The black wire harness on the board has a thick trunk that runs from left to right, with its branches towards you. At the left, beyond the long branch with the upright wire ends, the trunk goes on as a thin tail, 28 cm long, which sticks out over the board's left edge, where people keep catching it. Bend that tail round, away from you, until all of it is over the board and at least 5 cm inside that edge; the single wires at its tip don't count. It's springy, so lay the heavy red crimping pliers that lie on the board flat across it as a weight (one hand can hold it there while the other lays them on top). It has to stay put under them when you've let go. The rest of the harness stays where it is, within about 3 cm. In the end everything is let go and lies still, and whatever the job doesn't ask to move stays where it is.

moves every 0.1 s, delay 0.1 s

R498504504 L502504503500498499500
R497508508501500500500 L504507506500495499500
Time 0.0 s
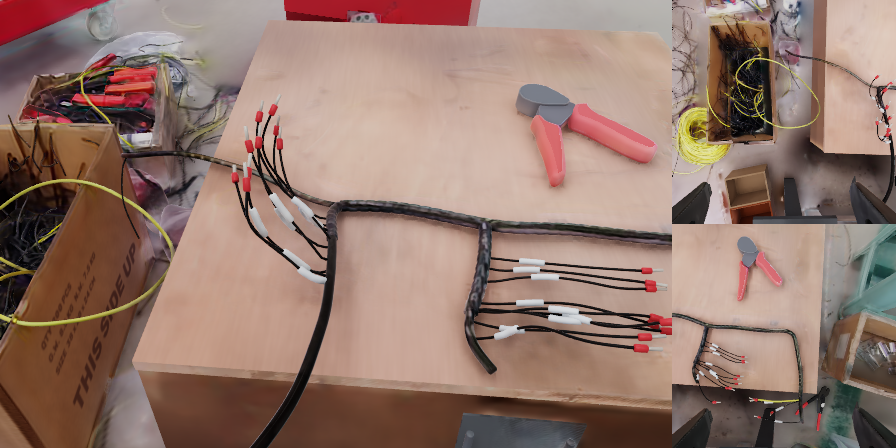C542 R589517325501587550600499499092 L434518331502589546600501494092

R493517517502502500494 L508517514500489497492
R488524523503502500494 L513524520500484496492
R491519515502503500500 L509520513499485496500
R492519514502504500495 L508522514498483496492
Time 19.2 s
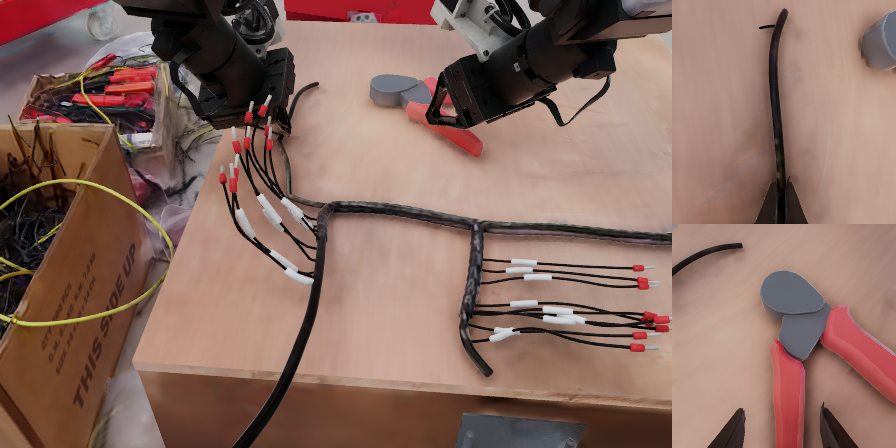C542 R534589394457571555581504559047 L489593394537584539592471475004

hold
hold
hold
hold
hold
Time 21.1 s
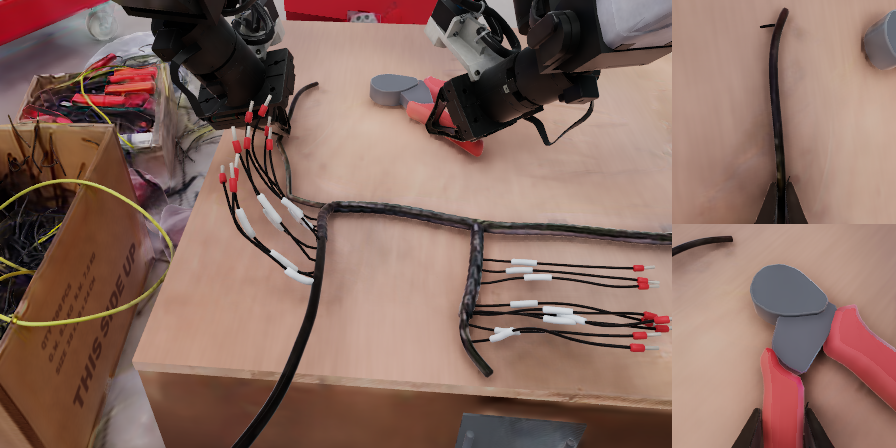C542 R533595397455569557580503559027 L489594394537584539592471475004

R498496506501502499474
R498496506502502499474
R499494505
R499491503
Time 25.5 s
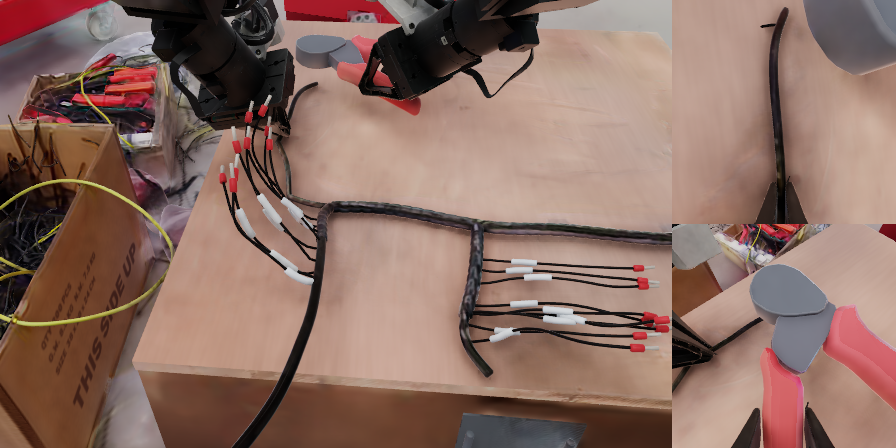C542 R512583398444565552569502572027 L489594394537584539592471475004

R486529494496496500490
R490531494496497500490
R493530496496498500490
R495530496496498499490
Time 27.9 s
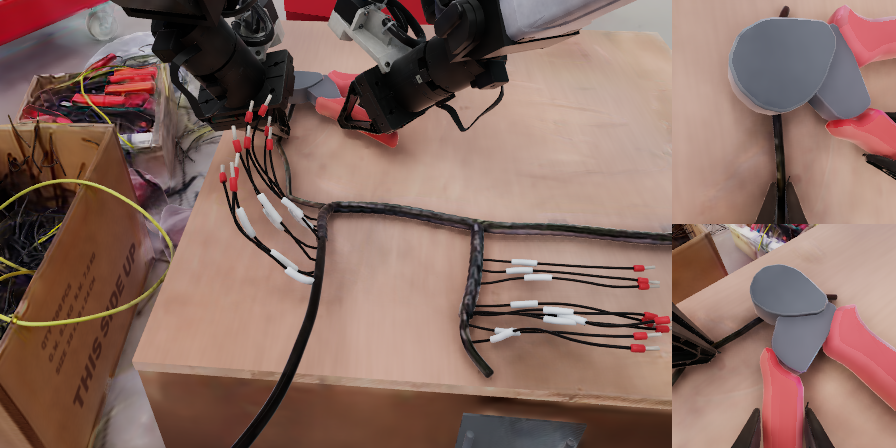C542 R507593396442566547566504575027 L488594393537584539593471476004

R502502500
R502502500
R502502500
R502502500
R502502500
R502502500
R502502500
R502502500
R502503500
R502504499
R501505499
R501505499
R501505499499500500518
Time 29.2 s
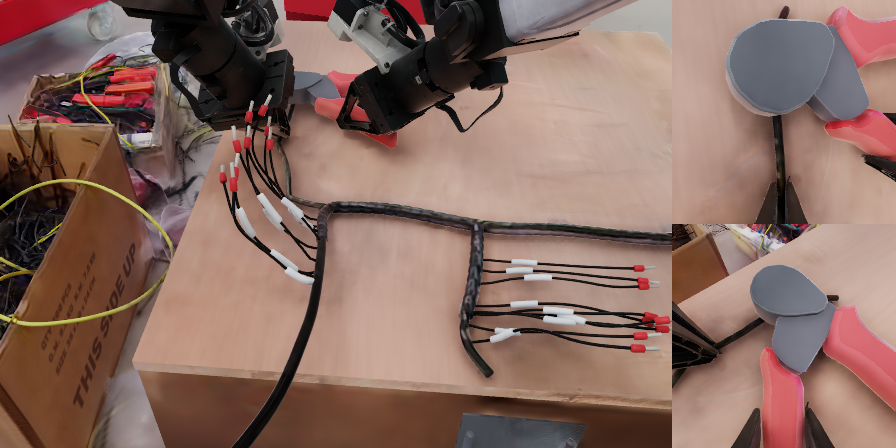C542 R507593396442566547566504575027 L488594393537584539593471476004

R501505499499500500518
R501505498499500500515
R503509496497501499500
R503510496497501498500
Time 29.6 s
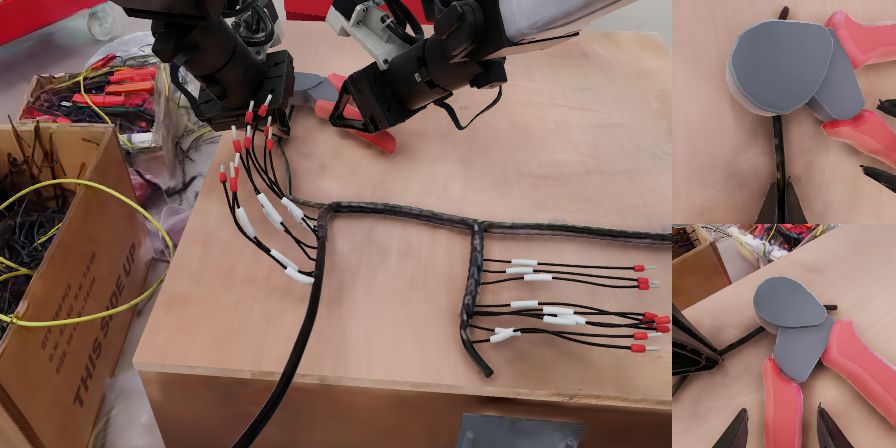C542 R506591397440564548565504576043 L488594393537584539593471476004

R503510496497501498500
R503508496497501498500
R503507497497501498500
R504499497 L500498500500500500517
R506492497 L500497500500500500517
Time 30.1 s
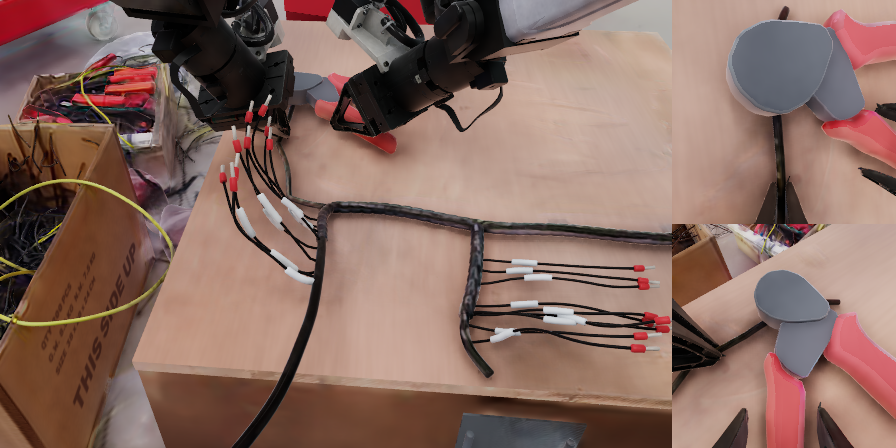C542 R506593396441566546565505576043 L489594393538584539592470475008

R511479495 L499495501501500500512
R515467493 L495495501
R524454490503501500500 L490484500501498503500
R531446491505501501500 L485474499501498503500
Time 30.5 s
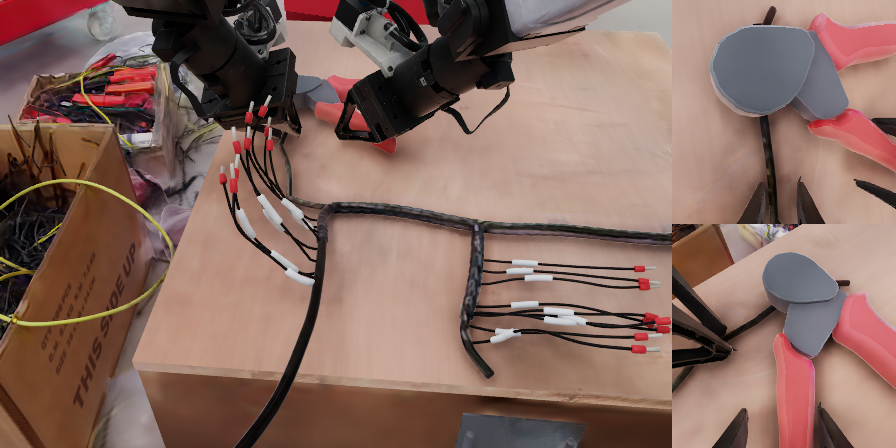C542 R509590392442569544565507576043 L490593393540584538591468474019

R534450490504501502500 L478461498502498502500
R532460489503501501500 L473451501505498501500
R527471487 L471444504507498500500
R521478487 L472446504508499500500
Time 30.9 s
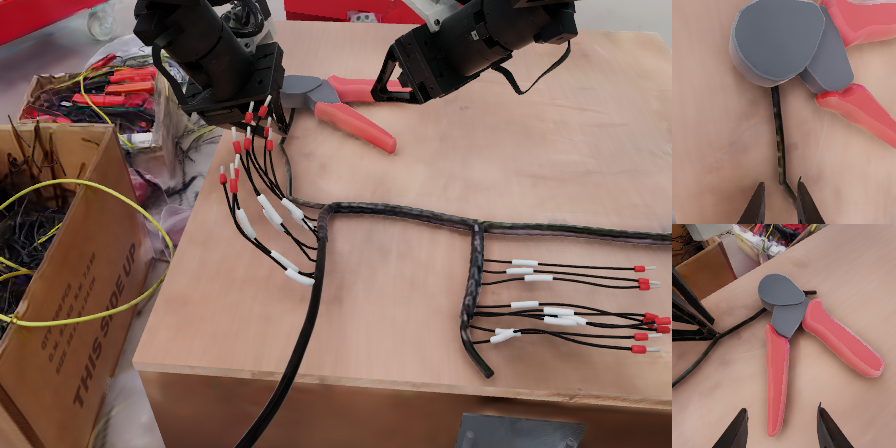C542 R519578389442567546566505575043 L484587389537587533592469476019

R517480490 L477455502507500500500
R515481492 L481464501506500500500
R514482493 L484468500505500499500
R513483494 L485470500505500499500
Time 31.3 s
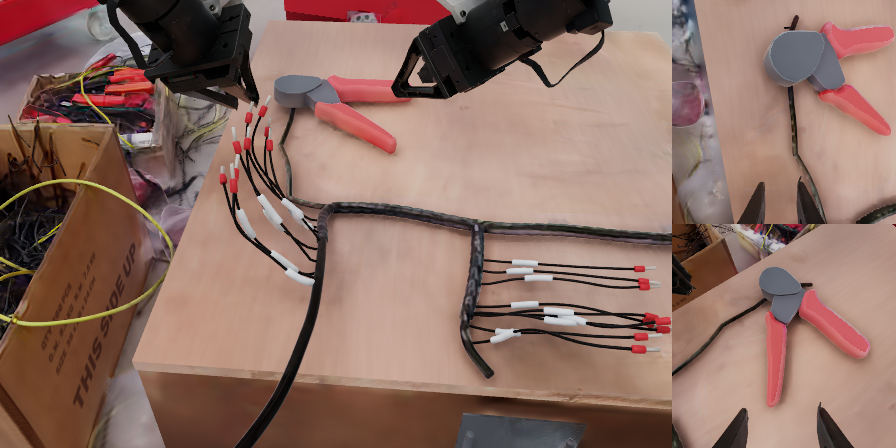C542 R523576386442567546566505575043 L479580388537586535592470476019

R511484495 L487472501505499499500
R510485496 L488473501505499500500
R509486496 L489474500505499500500
R509486496 L488474500505499500500
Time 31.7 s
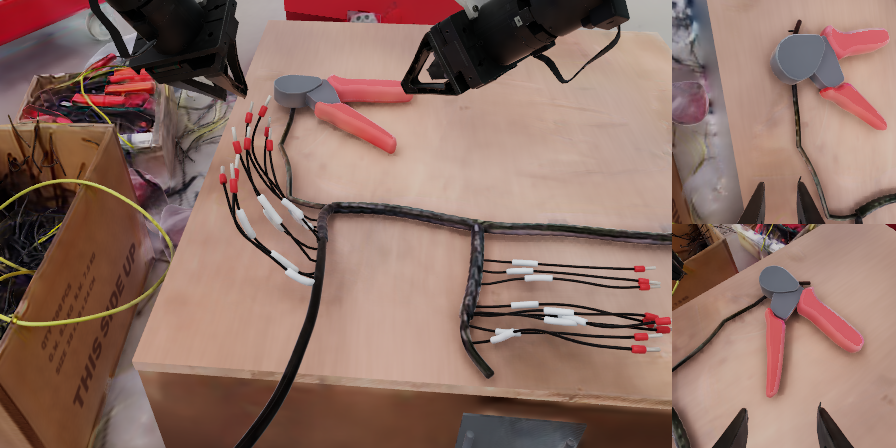C542 R524575386442567546566505575043 L476578388537586535592470475019

R510486496 L487474500505499499500
R509486497 L488476499504499499500
R508486497 L490480499504499500500
R507488498 L493482500504499500500
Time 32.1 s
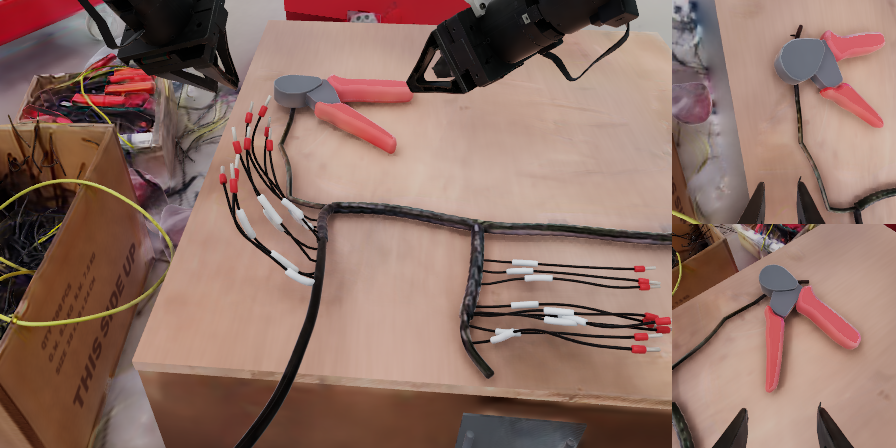C542 R525574385442567546566505575043 L475576387538586536592470475019

R506488498 L494482500504499500500
R506489498 L494482500504499500500
R506489498 L494482500504499500500
R505490499 L495484501503499500500
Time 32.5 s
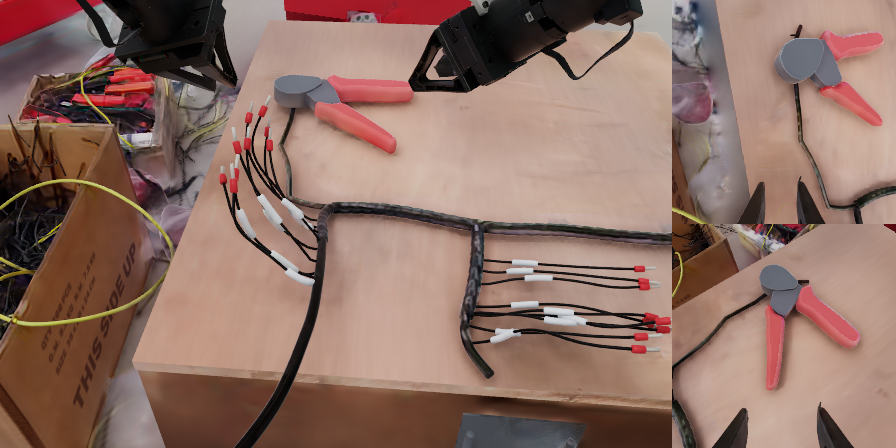C542 R526572385442567546566505575043 L474573387538585537592470475019

R502493499 L496491501
R500499499 L498499500
R500502499 L499501501
R500502499
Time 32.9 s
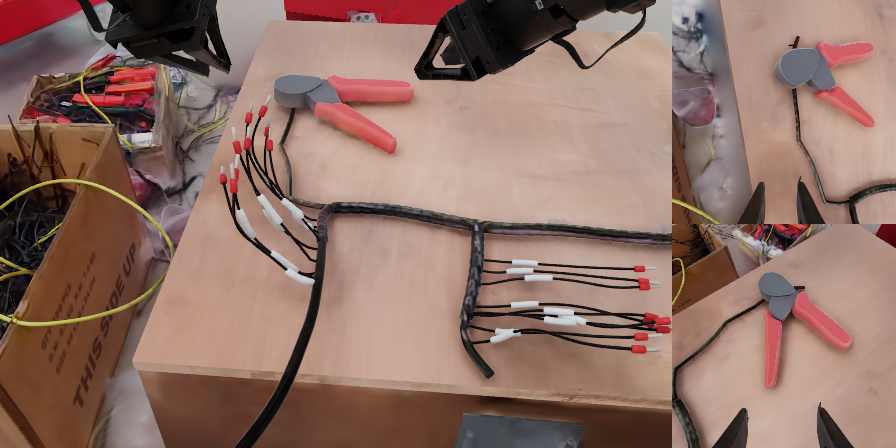C542 R527570385442566547566505575043 L473571387538584539592470475019

hold
hold
hold
hold
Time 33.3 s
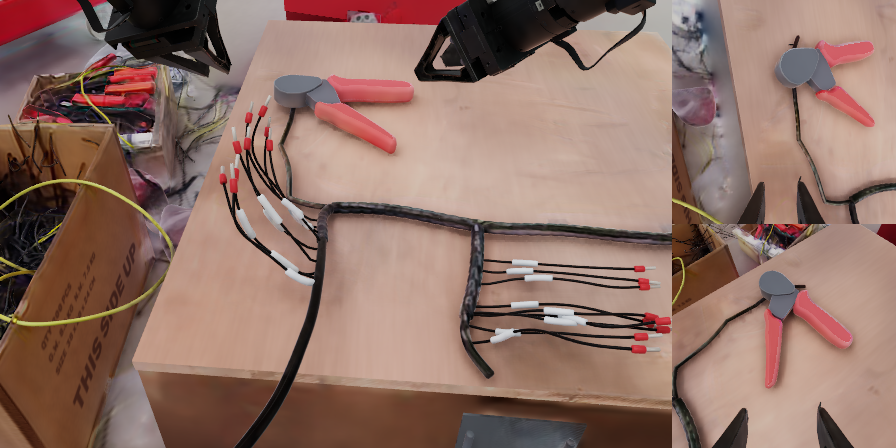C542 R527570385442566547566505575043 L473571387538584538592470475019

hold
hold
hold
hold
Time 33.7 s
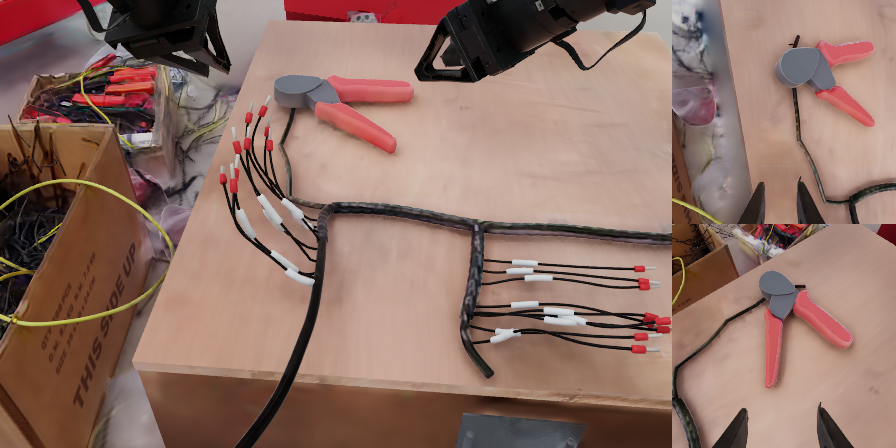C542 R527570385442566547566505575043 L473571387538584538592470475019

hold
hold
hold
hold
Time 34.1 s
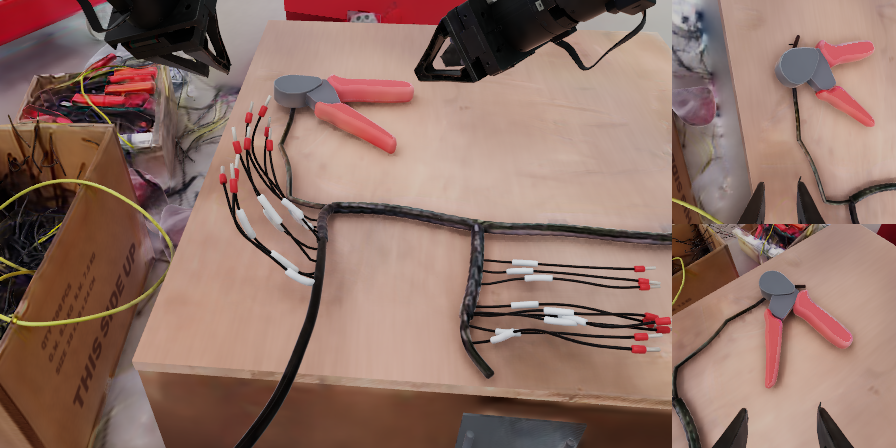C542 R527570385442566547566505575043 L473571387538584538592470475019

done
